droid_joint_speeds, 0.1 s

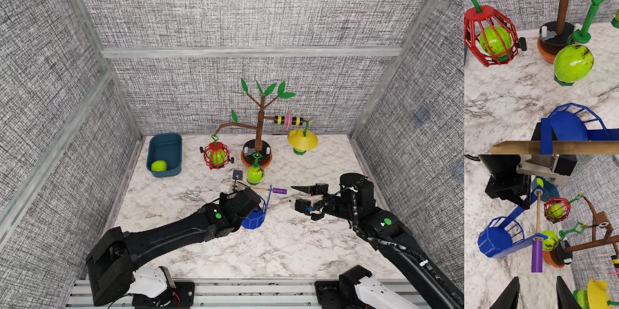R joints 24 48 48 -30 -26 -63, 229 -120 268, 54 72 -44, 72 -12 69, 40. L joints -57 79 55 -21 -39 -32, 283 55 190, 83 -13 -55, -15 -99 0, 4. Camera -123 70 887, 64 0 -77, 0 -100 -1

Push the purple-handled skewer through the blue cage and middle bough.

[0.00, 0.08, 0.00, 0.00, 0.00, -0.01, 0.57, 0.04, 0.00, 0.00, 0.00, 0.00, 0.03, 1.00]
